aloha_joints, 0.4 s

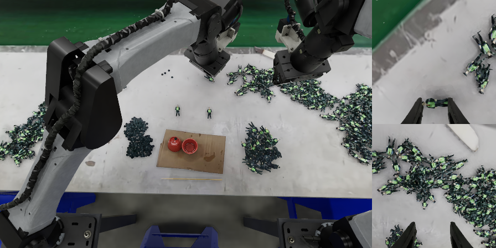R joints 12 106 81 -58 0 0, 361 -234 81, 12 3 -99, 20 -98 0, 45. L joints -41 148 135 -61 0 0, 428 -53 29, 21 -17 -96, -65 -76 0, 33. Camera 58 -4 548, 36 3 -93, 2 -100 -2
[-0.707, 2.580, 2.348, -1.067, -0.001, 0.002, 0.36, 0.209, 1.854, 1.410, -1.008, -0.001, 0.002, 0.49]

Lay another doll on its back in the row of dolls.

[-0.704, 2.264, 1.900, -0.899, 0.093, 0.344, 0.29, 0.209, 1.854, 1.410, -1.008, -0.001, 0.002, 0.49]
